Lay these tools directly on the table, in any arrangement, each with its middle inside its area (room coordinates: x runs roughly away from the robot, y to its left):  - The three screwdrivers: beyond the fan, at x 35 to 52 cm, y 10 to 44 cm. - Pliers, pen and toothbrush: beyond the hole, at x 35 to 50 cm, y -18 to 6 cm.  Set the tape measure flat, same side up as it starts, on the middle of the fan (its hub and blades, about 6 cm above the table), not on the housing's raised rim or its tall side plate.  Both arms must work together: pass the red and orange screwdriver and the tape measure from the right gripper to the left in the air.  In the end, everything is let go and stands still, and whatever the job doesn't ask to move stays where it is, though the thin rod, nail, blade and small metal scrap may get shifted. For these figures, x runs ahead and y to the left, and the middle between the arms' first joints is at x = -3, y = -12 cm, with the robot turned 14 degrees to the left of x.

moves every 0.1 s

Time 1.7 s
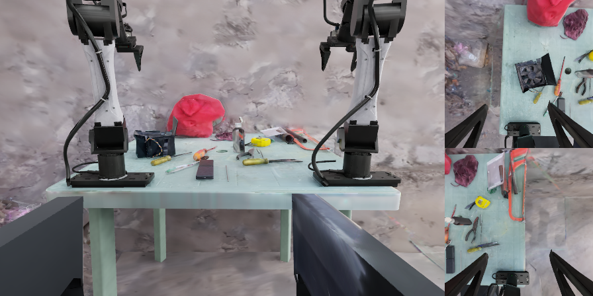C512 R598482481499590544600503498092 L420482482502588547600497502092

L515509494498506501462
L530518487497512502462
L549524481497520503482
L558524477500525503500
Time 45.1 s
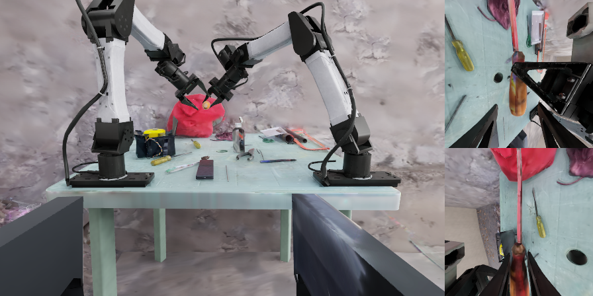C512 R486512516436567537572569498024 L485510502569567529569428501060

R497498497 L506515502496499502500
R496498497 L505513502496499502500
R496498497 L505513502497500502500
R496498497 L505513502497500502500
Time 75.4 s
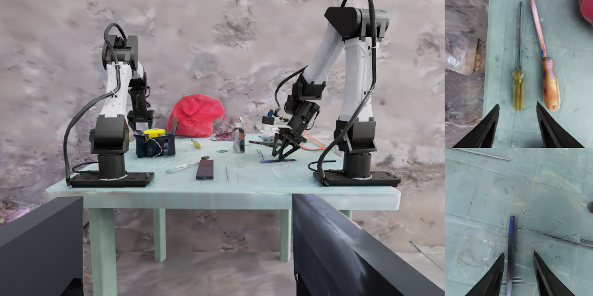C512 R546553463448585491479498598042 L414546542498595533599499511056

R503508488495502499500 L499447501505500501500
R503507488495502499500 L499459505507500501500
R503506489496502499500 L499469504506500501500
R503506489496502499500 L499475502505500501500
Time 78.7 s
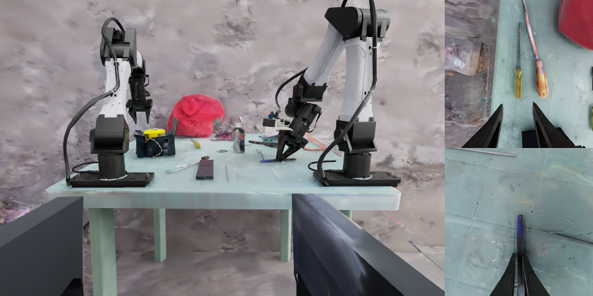C512 R547554460449585488482503598009 L414534541497593535599499511043

R502462525506507500493 L517486444500511498500
R507459534506514499493 L522460441507514498500
R515468546502527497492 L527448439511516497500
R523477558499539496493 L529453437511518497500
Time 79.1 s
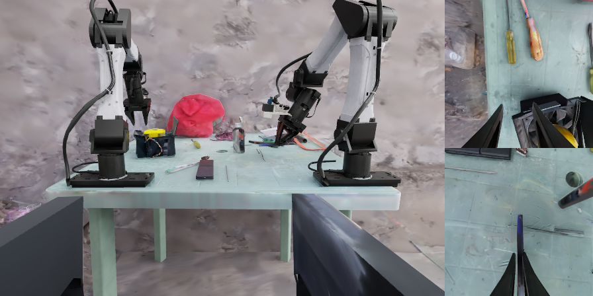C512 R547543468448586497490497599009 L419532518502595531600498502043

R525486565497547497492 L531468435508518497500
R525493568496551498493 L533477433507519497500
R514501566495552501493 L534484432507519496500
R504505565495553503493 L533486430507519496500
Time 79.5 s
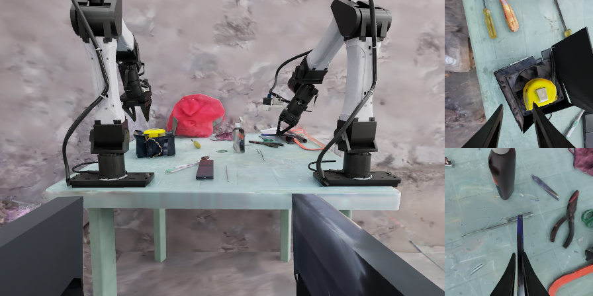C512 R552539494455586526540493592009 L429525492510593536599496484043

R486513560495552506493 L535491431507519496500
R470519556495550508492 L536494432507519496500
R476532533493540506493 L539501434507519497500
R491541515492531504493 L542506436507518497500
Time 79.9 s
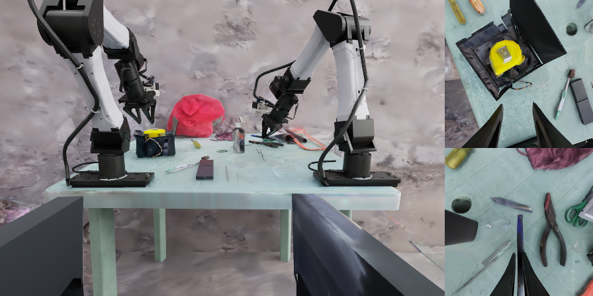C512 R542544509462583541570497572009 L439524471517591539594496467043

R504536505493521501492 L543513443506516497500
R507532497494513500492 L540517450505511498500
R506524494495508499492 L532519460503505499500
R505516495496505499493 L525517470503500499500
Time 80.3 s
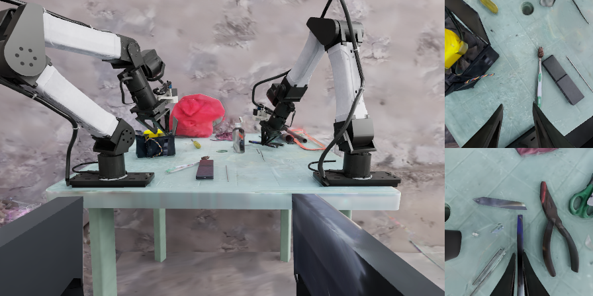C512 R542551511467584544580500560009 L456530451530588538582497443043

R504512495497504499492 L526524473504498500500
R503511495497503499493 L532530472506499500500
R503511495497503499492 L527528483506495497500
R503512495497503499493 L520522499506489494500
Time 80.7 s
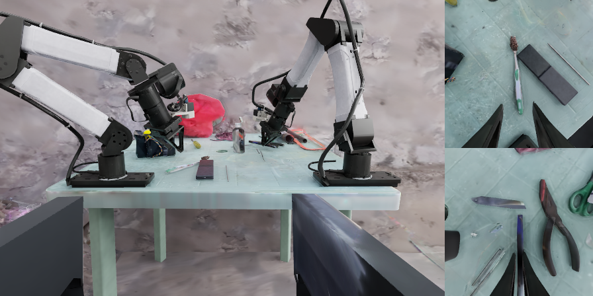C512 R543552511468584543581500559009 L469541440534586538575499434043

R502510496498502499492 L509510507505488494500
R501507497 L502503505502492497500
R501502499 L500498504502495498500
L502497503502497498500
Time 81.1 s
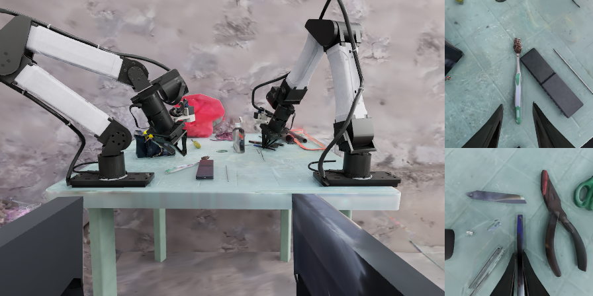C512 R543554510470585543582500557009 L470544442533585542579499439043

L502497502502497498500
L502497502501498498500
L502498501
L501498501
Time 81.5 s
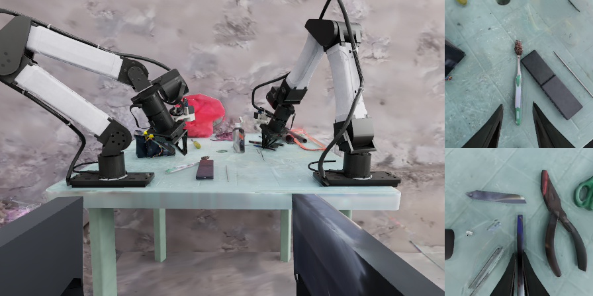C512 R543554510470585543582500557009 L470543442533584543580499441043

hold
hold
hold
R500500500500500500535 L502507504
R500500500500500500535 L504514507
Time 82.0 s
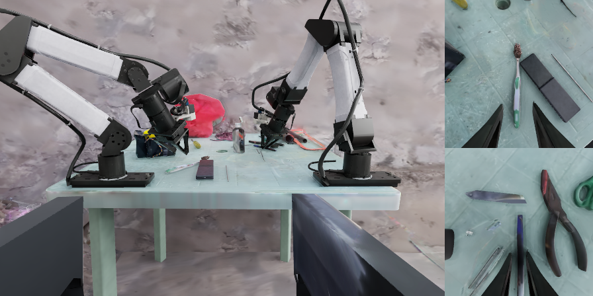C512 R543554510470585543582500557020 L471543443535583544581498441043

R500500500500500500523 L502525507
L500532506498502504500
R498483505502500501500 L499529503498503504500
R496467510504500502500 L498523500498503504500
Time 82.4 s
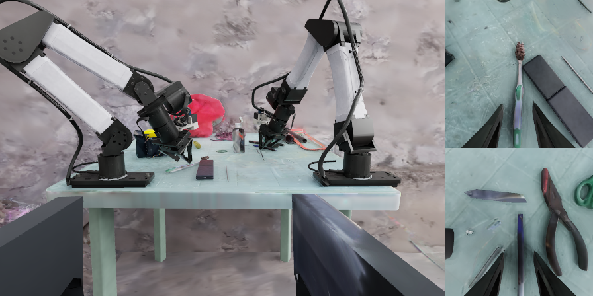C512 R543554510470586542582501557043 L473550446534582546582498443043

R497453509505500502500 L499518498498503503500
R497439509508500503500 L500516499498503502500
R502428497508500503500 L499513498498503502500
R507425484506500502500 L498508497498503502500
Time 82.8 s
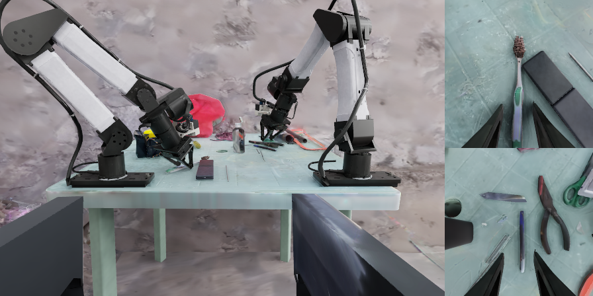C512 R545543505471588539582502557043 L474555447534583545581499442043

R507431482505500502500 L497505497498503502500
R506438489506500502500 L497505497498502502500
R502456499506500502500 L497506497498502502500
R500470505506500502500 L497506497498502502500
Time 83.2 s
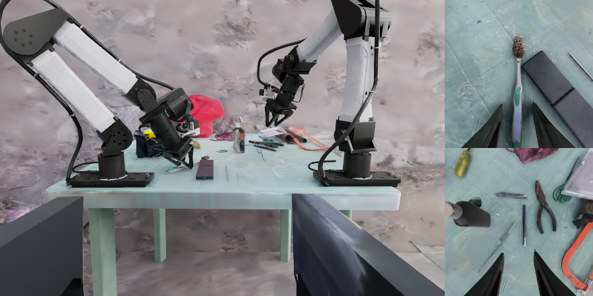C512 R547531499471588539582502557043 L474555447534582545581499441043

R499478507505500502500 L497505497498502501500
R500480506505500502500 L497504497
R499480507505500502500 L497504497
R499480507505500502500 L497505497
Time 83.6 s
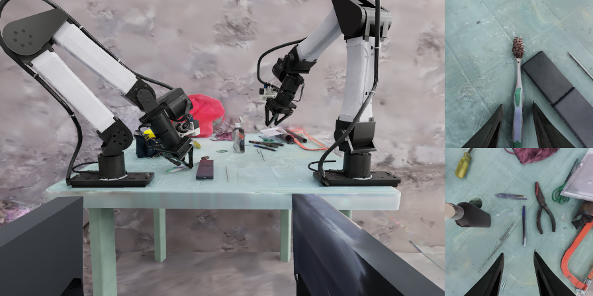C512 R547529499471587540582501557043 L474555447535582545580499440043

R499481506505500502500 L497504497
R499487503503499501500 L498504497
R500494501 L498503498
L498503497
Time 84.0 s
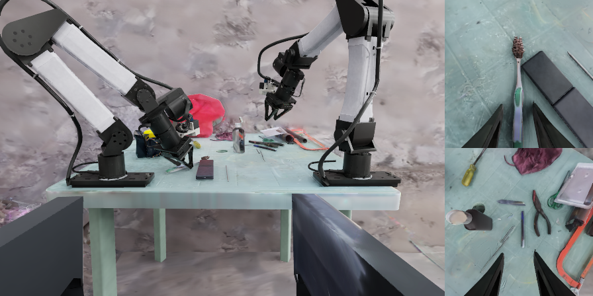C512 R547525500470585543582500558043 L474555447535582545580499440043

L498503497
L498503498
L498503498498500501460
L498503497498500501460
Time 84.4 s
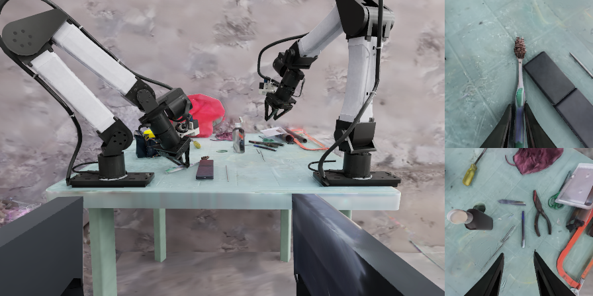C512 R547525500469585542581500558043 L473555447534582546580500441019

L499503495498501501481
L500503495498501501488
L500503495498501501488
L499503496498500501488
L504488498499500498490
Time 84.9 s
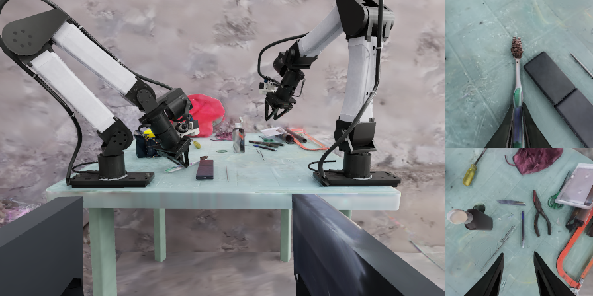C512 R547525500469585542581501558043 L473555447534582546580500441013

L508472501500500496490
L512459510500500497490
L518447521501500496490
L528433542504500494490
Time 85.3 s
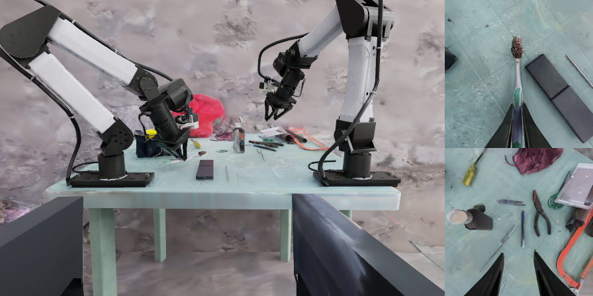C512 R547525500469585542581501558043 L472549447531586542581499441012

L531428555505501494490
L533435564505502496490
L534442568504504497490
L535455574505504497490
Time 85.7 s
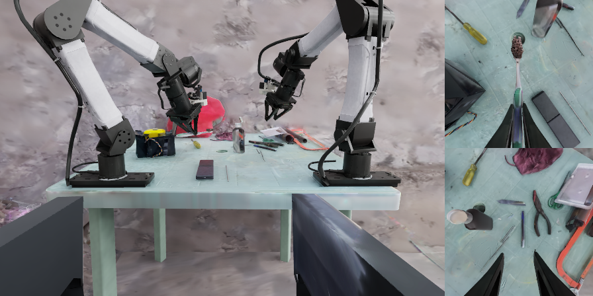C512 R547525500469585542581501558043 L480532470529585543584499445012

L536465577505504497490
L536480579505503497490
L537488581505503496490
L535502579505502496490
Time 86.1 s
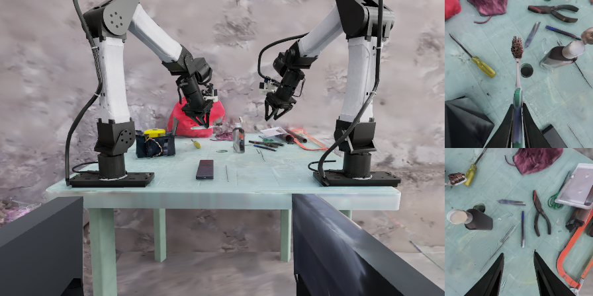C512 R547525500469585542581501558043 L487531492529586542584498445012

L534512576506502497490
L531524569505501498490
L529531564505501498490
L522527548505501497490
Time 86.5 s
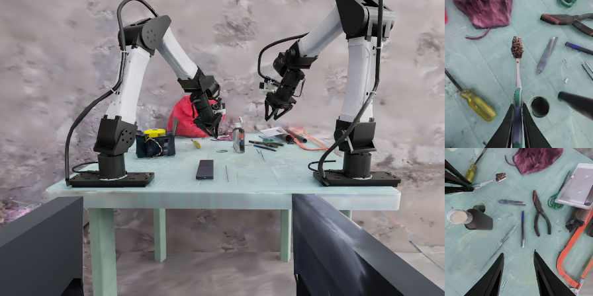C512 R547525500469585542581501558043 L495547515530585542583498445012

L516521535505501497490
L510513519504500498490
L507511511503500499490
L505505507
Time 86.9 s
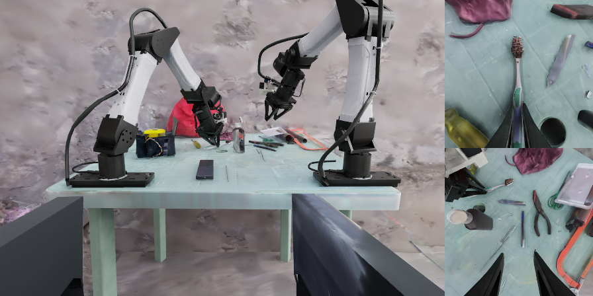C512 R547525500469585542581501558043 L496554519531585543583498445012

L503503505
L502502503
L503502503
L502502503
L503502503
L502502503
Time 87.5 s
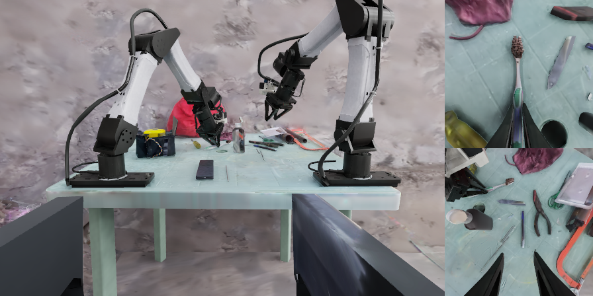C512 R547525500469585542581501558043 L497554520531584544583498445012

L502502503
L502501502
L502501502
L501501501
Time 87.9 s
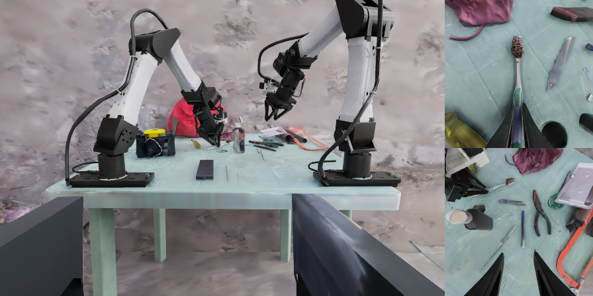C512 R547525500469585542581501558043 L497555520531584544583498444012

L501501501
hold
hold
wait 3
L500501500500500500540
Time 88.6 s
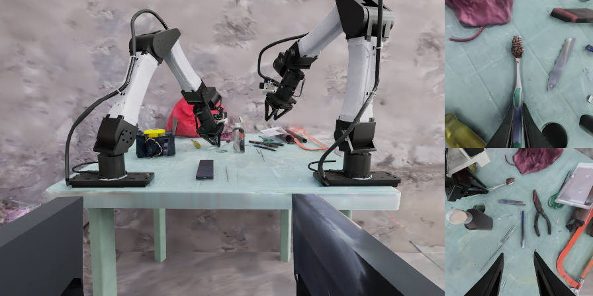C512 R547525500469585542581501558043 L497555520532584544583498444019

L500501500500500500540
L500502499500500501535
L499502499499500501509
L499501499
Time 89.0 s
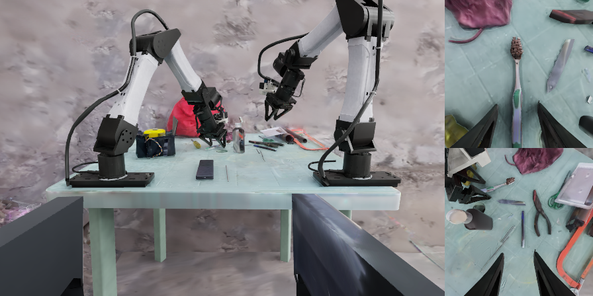C512 R547525500469585542581501558043 L498555520532584544583498444059

L498501499
L499501499
L499501499
L499489499500500500500
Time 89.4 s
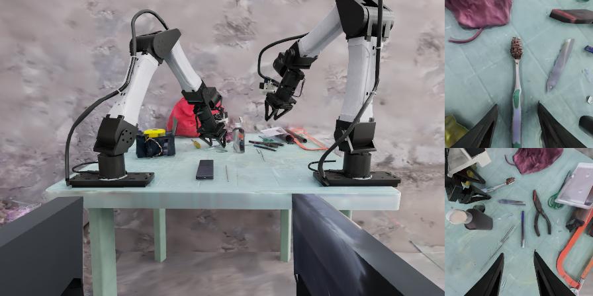C512 R547525500469585542581501558043 L498555520532584544583498444059

L500477500501500499500
L499463498
L499449497503500497500
L494428490506500496500
